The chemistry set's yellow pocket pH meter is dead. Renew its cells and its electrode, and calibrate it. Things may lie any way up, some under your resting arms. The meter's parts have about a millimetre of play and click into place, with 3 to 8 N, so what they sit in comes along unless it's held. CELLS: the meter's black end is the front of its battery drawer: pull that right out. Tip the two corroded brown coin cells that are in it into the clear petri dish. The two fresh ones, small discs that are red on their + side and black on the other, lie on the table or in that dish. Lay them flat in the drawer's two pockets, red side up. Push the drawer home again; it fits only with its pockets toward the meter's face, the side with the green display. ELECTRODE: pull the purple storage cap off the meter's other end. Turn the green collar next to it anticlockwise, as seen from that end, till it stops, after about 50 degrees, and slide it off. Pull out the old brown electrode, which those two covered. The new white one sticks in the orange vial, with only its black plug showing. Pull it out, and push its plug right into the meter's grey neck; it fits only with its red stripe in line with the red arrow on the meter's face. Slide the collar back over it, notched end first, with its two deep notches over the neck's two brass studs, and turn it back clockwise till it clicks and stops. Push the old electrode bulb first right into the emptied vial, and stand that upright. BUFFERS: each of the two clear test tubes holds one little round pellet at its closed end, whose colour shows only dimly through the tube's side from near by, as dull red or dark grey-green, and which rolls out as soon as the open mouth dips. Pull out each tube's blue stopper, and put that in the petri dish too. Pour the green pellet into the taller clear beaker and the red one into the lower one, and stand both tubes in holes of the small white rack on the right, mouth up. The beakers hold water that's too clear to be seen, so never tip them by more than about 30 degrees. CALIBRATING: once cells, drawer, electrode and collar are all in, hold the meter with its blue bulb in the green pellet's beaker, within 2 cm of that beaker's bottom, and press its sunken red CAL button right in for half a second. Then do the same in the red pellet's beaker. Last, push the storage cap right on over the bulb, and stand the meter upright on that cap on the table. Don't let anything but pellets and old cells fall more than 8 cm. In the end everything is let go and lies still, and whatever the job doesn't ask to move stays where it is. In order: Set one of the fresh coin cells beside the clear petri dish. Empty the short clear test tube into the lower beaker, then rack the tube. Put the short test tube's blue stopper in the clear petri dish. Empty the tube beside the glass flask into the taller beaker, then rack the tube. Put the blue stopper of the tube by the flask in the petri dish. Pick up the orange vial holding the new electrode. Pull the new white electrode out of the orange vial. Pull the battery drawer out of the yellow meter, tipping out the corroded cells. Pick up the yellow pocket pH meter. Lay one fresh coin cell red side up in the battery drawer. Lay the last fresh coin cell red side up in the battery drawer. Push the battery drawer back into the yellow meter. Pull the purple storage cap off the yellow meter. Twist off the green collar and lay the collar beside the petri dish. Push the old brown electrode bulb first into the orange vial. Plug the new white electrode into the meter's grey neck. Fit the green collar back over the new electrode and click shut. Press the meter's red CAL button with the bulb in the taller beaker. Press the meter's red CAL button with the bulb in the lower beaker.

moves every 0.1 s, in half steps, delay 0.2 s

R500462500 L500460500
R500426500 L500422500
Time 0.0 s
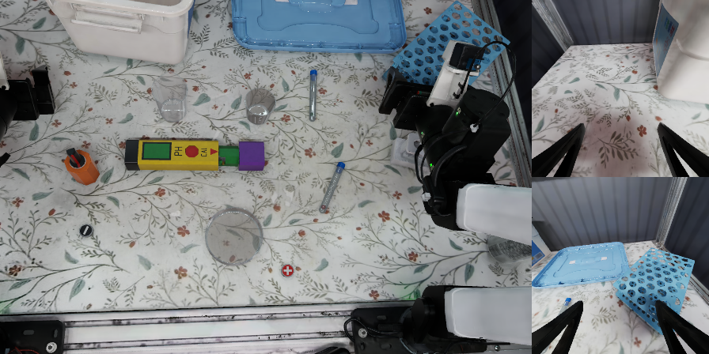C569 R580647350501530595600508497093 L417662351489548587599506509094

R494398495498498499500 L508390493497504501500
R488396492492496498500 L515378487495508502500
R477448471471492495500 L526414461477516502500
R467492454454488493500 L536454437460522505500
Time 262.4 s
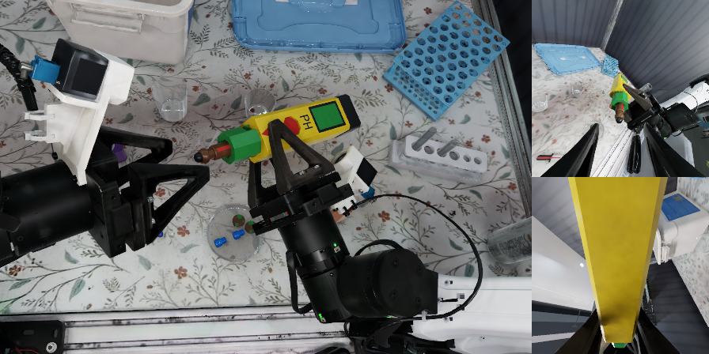C569 R512606300458478588458591502035 L494596289580535548560450437057

R496502498 L503512499
R496502498 L501510498
R496502498 L501510498
R496502498 L501512498
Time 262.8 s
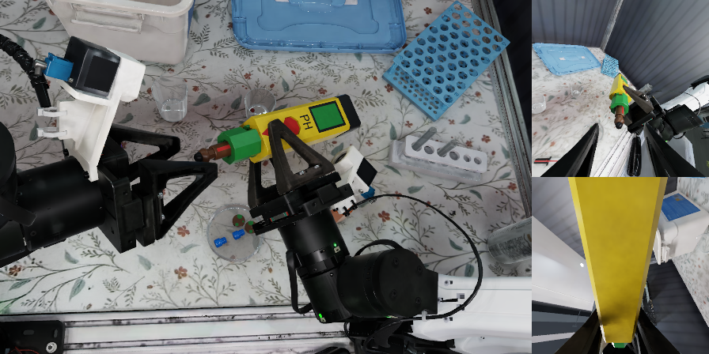C569 R512606300458478588458591502035 L496596290580535548560450438057

R496502498 L501512498
R496502498 L501512498
L501512498
L501510498
L500506500
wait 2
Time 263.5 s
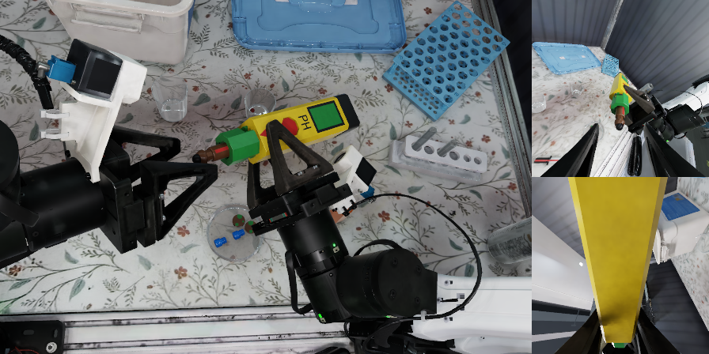C569 R512606300457478588459591502035 L496597290580536548560450438057

hold
L513512511
L524518519503502499500
L523516521
L526510520
L526500515
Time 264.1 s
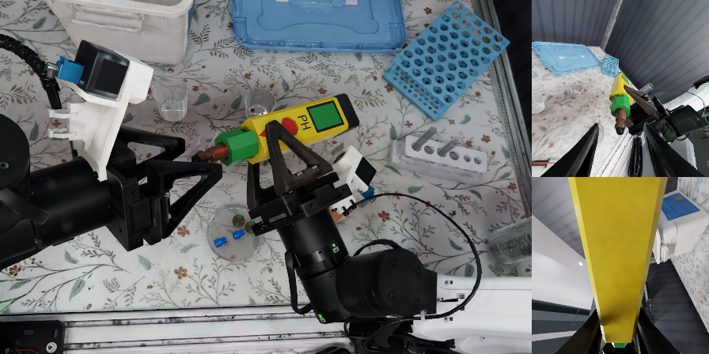C569 R511606300457479587459591502035 L497599291580537548560450438057

L525490512505502494500
L519490507504502496500
L517492506504502496500
L514492507
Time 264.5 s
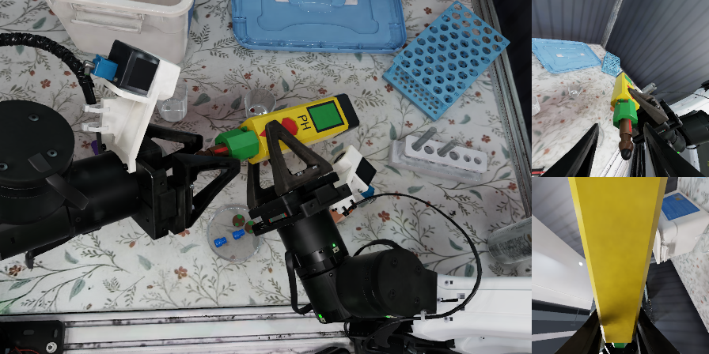C569 R511606300457478587459591502035 L501602294580537548560450438057

L516494508
L516498508
L515498505
L514496507
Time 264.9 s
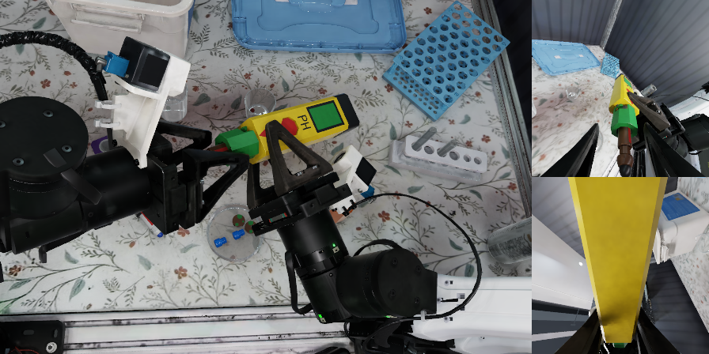C569 R511606300457478587459591502035 L503603295580536548560449438057

L509494504
L505492503
L504490500
L503490499
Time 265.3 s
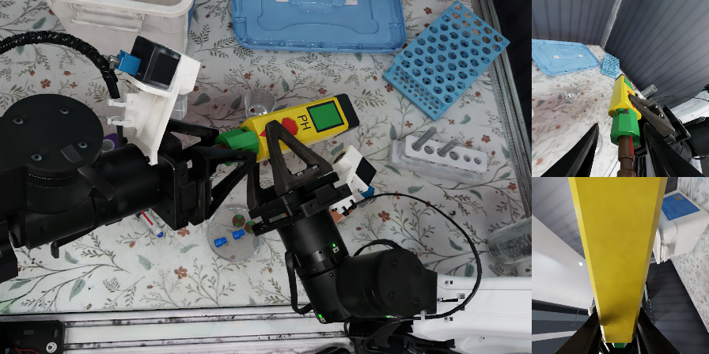C569 R511606300457478587459591502035 L505603296580536548560449438057

L503492499
L503492499
L503492499
L503494499
L502494501
L502494501
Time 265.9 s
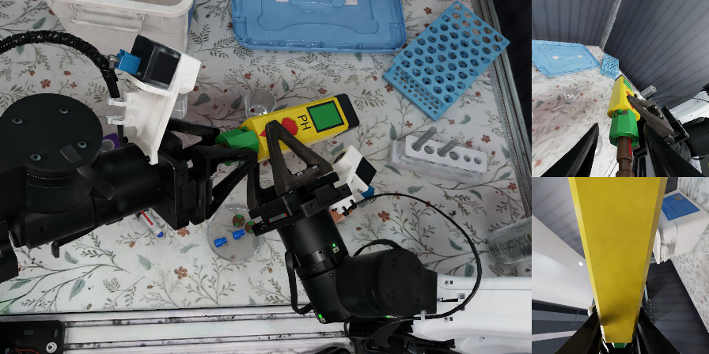C569 R511606300457478587459591502035 L505603296580535548559449438057

L500494500
L500494500
L500494500
L500494500
L500494500
L500494500
L500496500
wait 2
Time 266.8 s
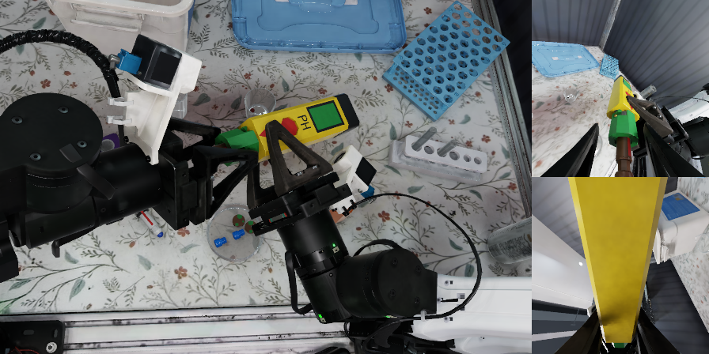C569 R511606300457478587459591502035 L505603296581535548559450437057

hold
L499498502500500500460
L499498502500500500460
L500500500500500500462
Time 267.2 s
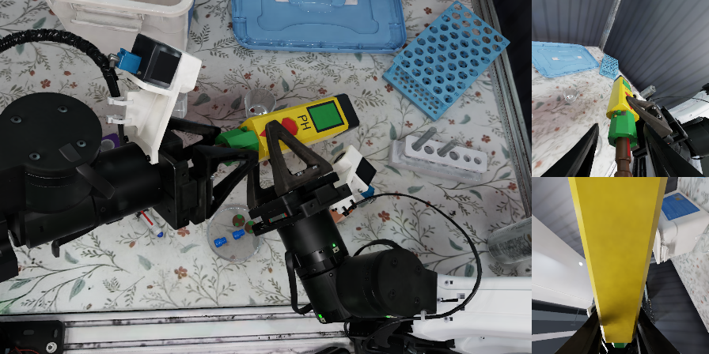C569 R511606300457478587459591502035 L505602296581535548559450437048

L500502500500500500470
L500502500500500500470
L499502502500500500470
L500502500471488486490
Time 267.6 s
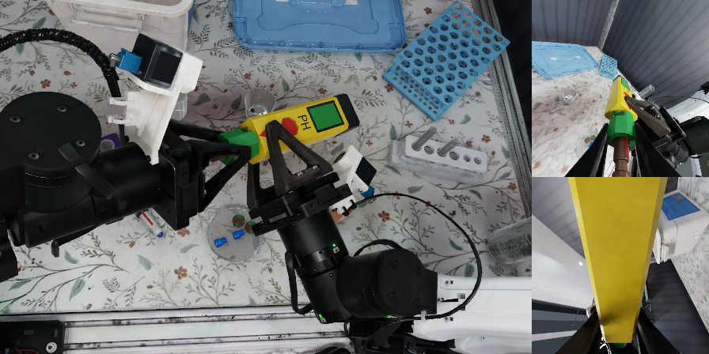C569 R511606300456478587459591502035 L506602296581535547558449436031

L500502500444478470490
L500502500436474463490
L500504500437476464490
L500504500443476467490
L500504500444478468490
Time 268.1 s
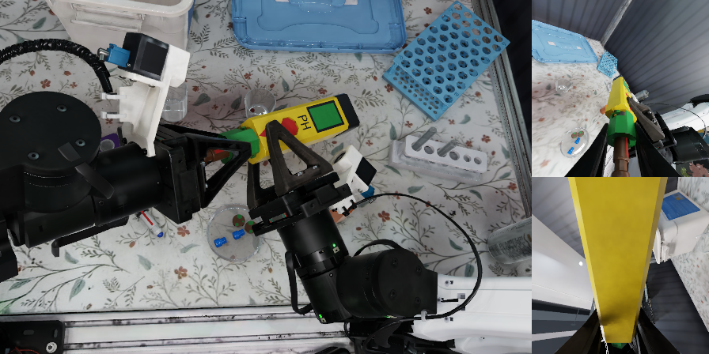C569 R511606300456478587459591502035 L505602296581535547556432453031

L500504500432472462490
L500504500418468455490
L500504500436474463490
L500504500456484476490
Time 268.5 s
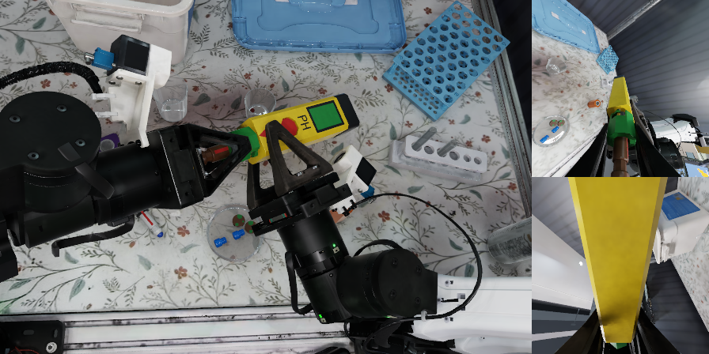C569 R511606300456478587459591502035 L505603296581535547548414481031

L494502499477490488490
L487500498486494493490
L484500496491496496490
L480498495495496497490
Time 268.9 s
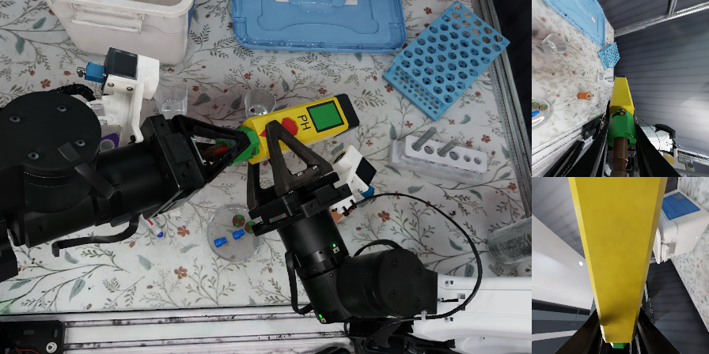C569 R511606300456478587459591502035 L505603296581535547538408503031

L477498493494496499490
L477498493
L482502496
L487504498
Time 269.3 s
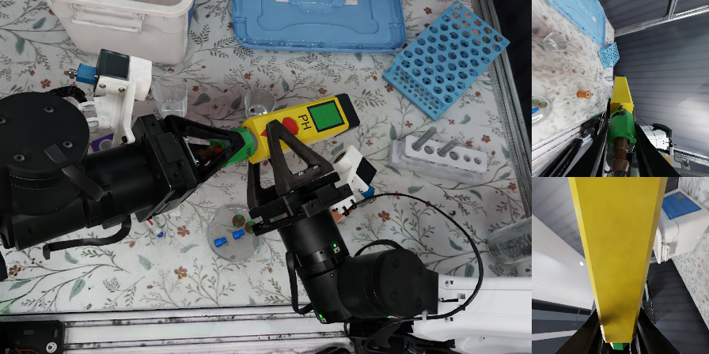C569 R512606300457478587459591502035 L504602295581534547537407504031

L491506500
L491506500
L491506500
L492506498
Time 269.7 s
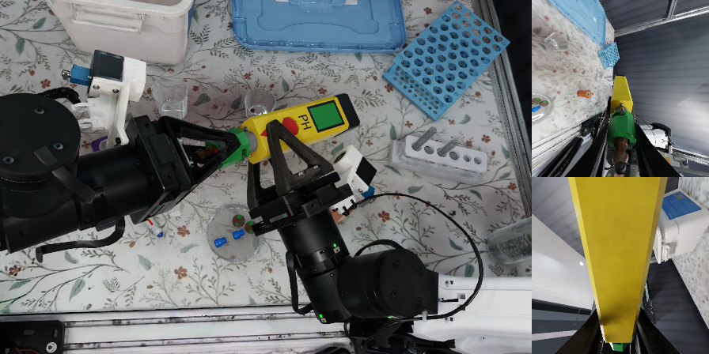C569 R512606300457478587459591502035 L503601294581534547537407505031

L494506499
L497506501
L499506502
L499504502
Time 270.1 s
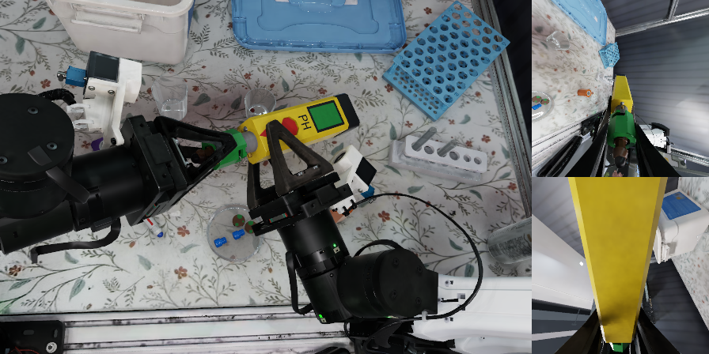C569 R512606300457478587459591502035 L502601294581535547536407506031

L499504502
L500504500
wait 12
L494500499
L490498497
L486496493
L487494491
L485494490
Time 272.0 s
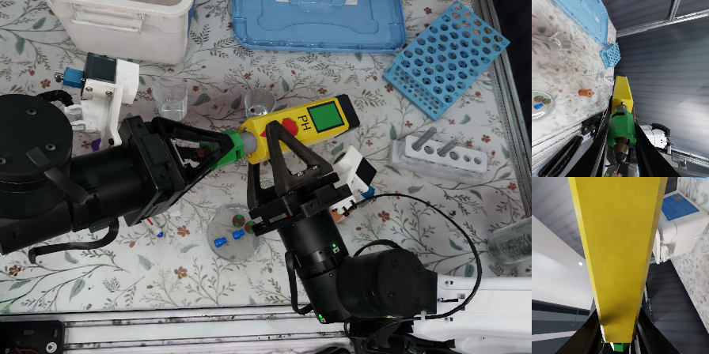C569 R512607300457479588460591502035 L501602294581535547536407507031

L486494488501502503490
L486496488
L487496489
L487494489
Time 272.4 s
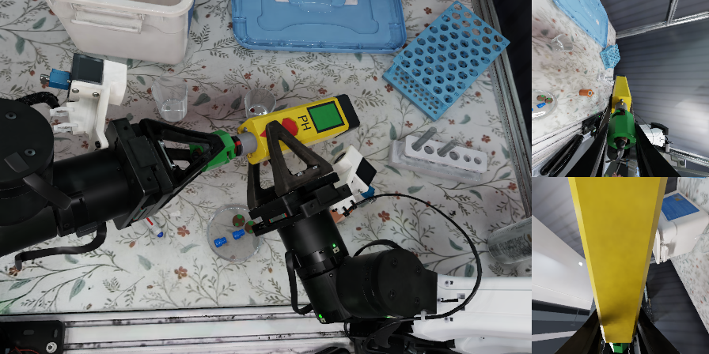C569 R512607300457479588460591502035 L499601293580535548536407507031

L486492488
L485490486
L487490489
L487490489
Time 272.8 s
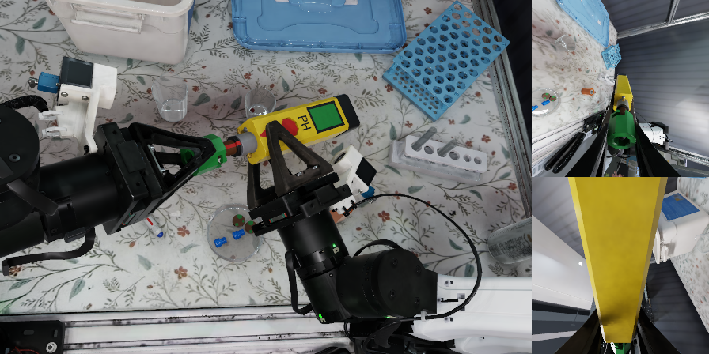C569 R512607300457479588460591502035 L497600292580536548537407507031

L487492489501504503490
L486490488501504503490
L487488489
L487486489
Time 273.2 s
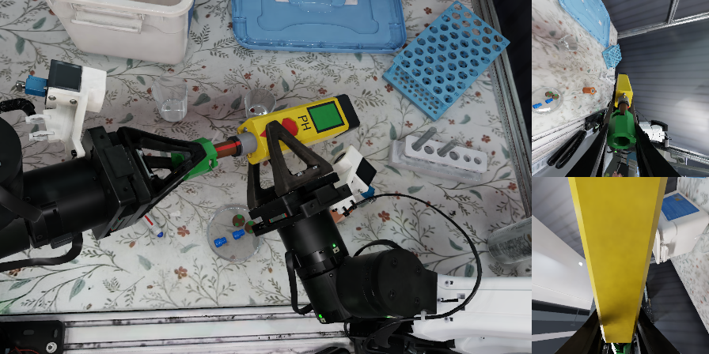C569 R512607300457479588460591502035 L495600290580536548537407507031

L487484489
L486482488501506503490
L487482489501506503490
L488480488502506501490
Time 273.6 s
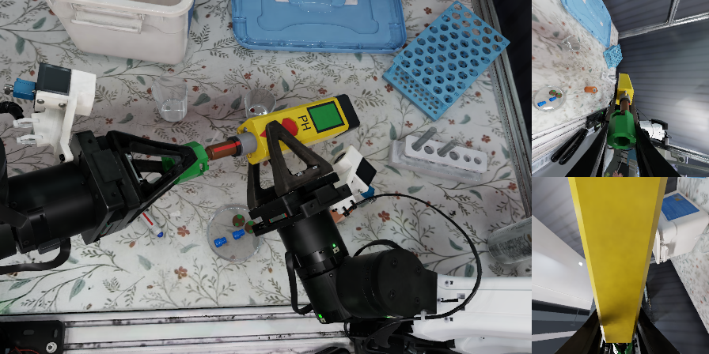C569 R512607300457479588460591502035 L493600289580537548538408508031

L487478485502506501490
L486476484502506501490
L489476486503506499490
L495478488503506499490
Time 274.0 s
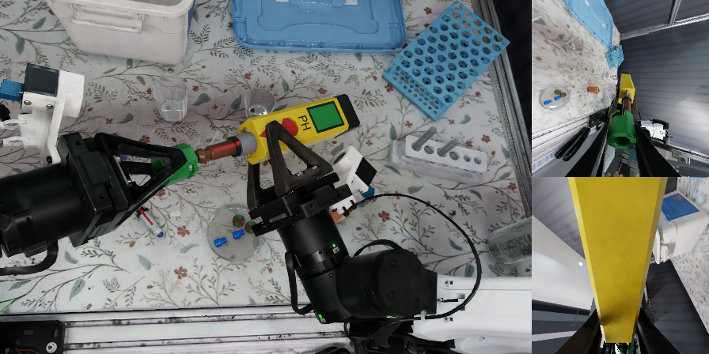C569 R512607300457479588460591502035 L490600288579538548539408508031

L497480492503506499490
L501480494503506499490
L502478492504506497490
L502478492504506497490
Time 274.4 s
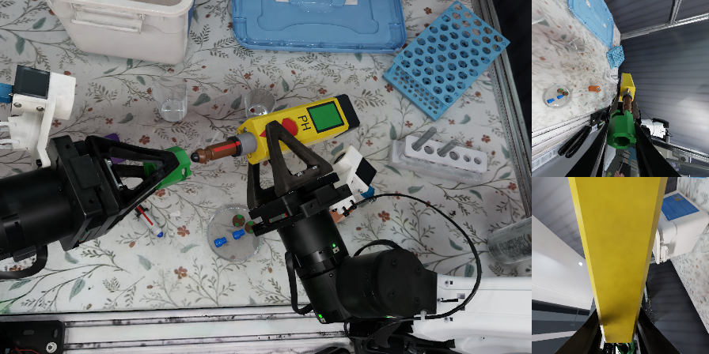C569 R512607300457479588460591502035 L489599288579539548540409508031

L503480495504506497490
L502488496
L501496498
hold
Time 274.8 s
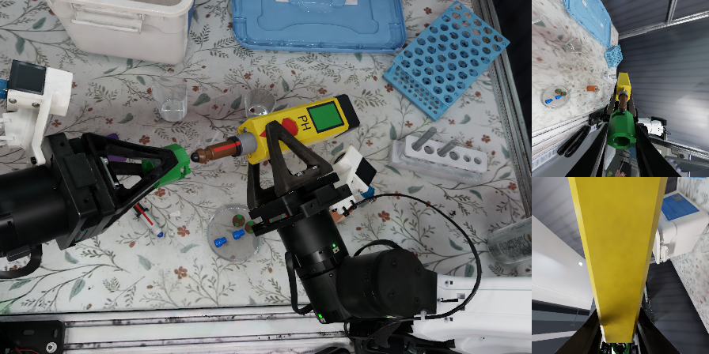C569 R512607300457479588460591502035 L489597287580537548539408506031

hold
hold
hold
hold
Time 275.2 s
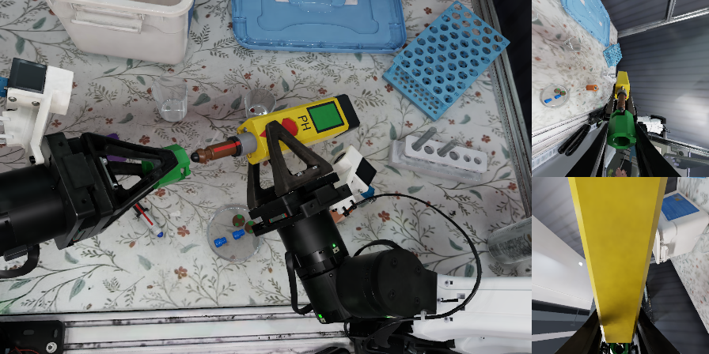C569 R512607300457479588460591502035 L489596287580537546539408505031

L480524499493502514490
L462550499488504528490
L465546498489504526490
L473558496486510533490
L478566496483514538490
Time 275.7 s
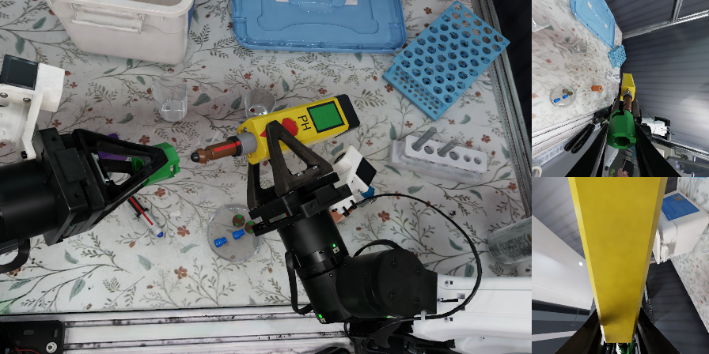C569 R512606300457479588459591502035 L487598288578541547543410507031

R514492476498498499490 L486576506480512546490
R529486450496496498490 L491586509478514549490
R532490453495496497490 L495568502481512538490
R526510479496504489490 L495568506481510538490
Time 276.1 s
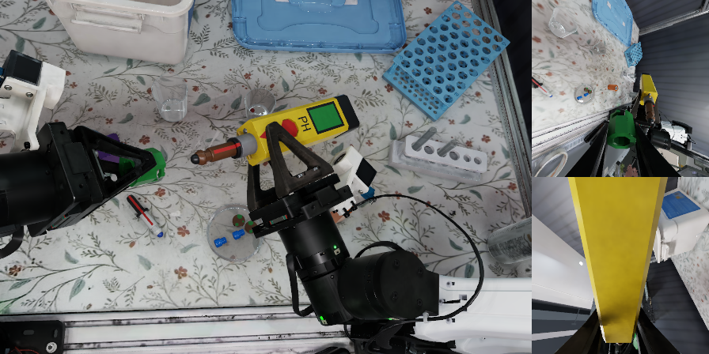C569 R512605298455477586457590501035 L483606290570559540560421512031

R510534503496510480490 L499570511482510540490
R502542505498510477490 L506580519480510544490
R502536505499508479490 L507594521480510548490
R503530504499506484490 L499576511483508538490
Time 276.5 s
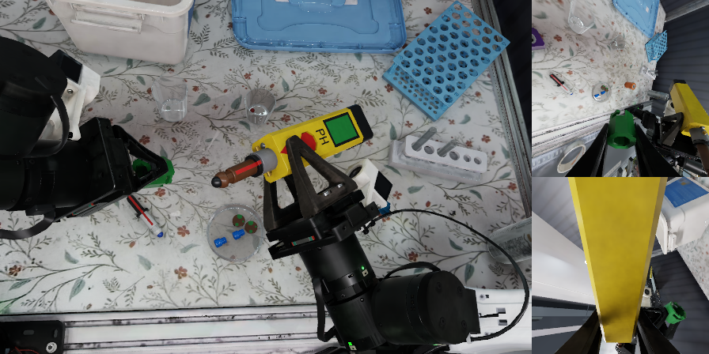C569 R515600293454476585452588499035 L484616293559575530575435515031

R501522503498504486490 L496570509486506538490
R500514500498502490490 L497568514488506538490
R500506500 L498566513488504534490
L496582509485504539490
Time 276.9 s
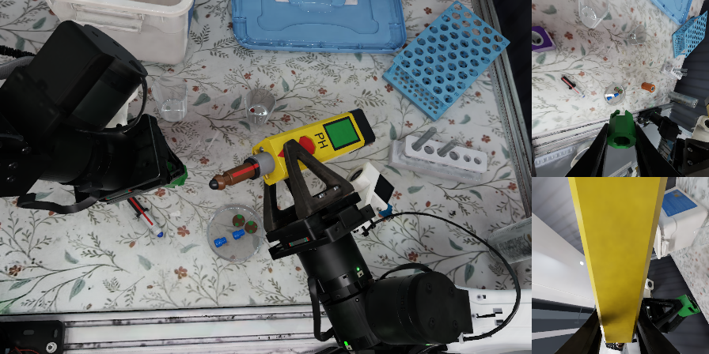C569 R515604294455480587459591500035 L486627297545587521586451517031

R503496499 L493586505484506541490
L495578506486506538490
L491588504485506539490
L486590502484506541490
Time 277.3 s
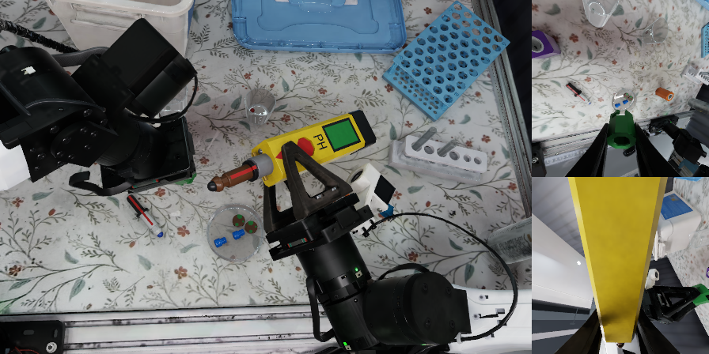C569 R515605294454481587461592500035 L489638301532594514592466518031

L486590502484506541490
L483594498484504541490
L479588492486504538490
L479576489488504534490
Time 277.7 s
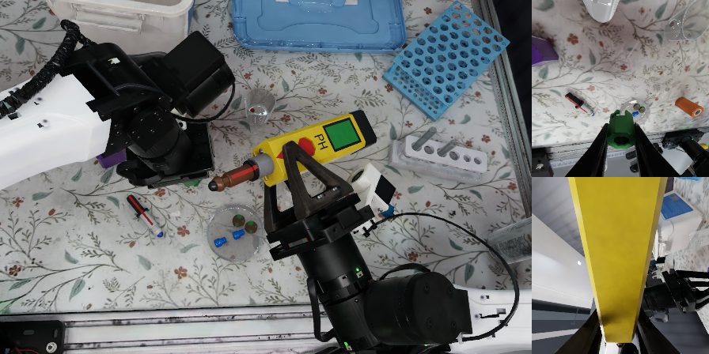C569 R515604294454481587460592500035 L490651304518598507597481517031

L480564490489504530490
L480542490493504523490
L480538486495502520490
L479536483496502516490
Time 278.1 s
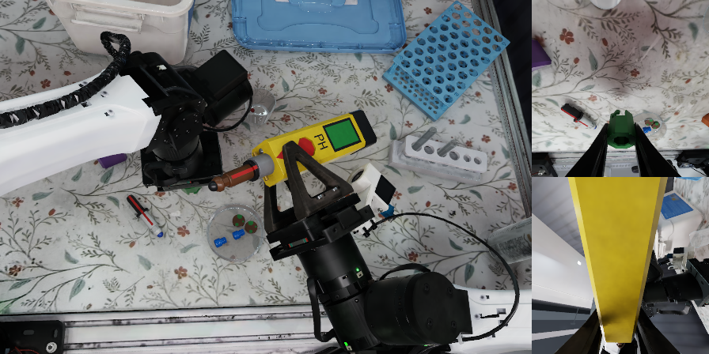C569 R515604294454481587460592500035 L490661306507600501598493516031

L478542480495502515490
L476546477494500517490
L471550472491500518490
L470546471491500518490
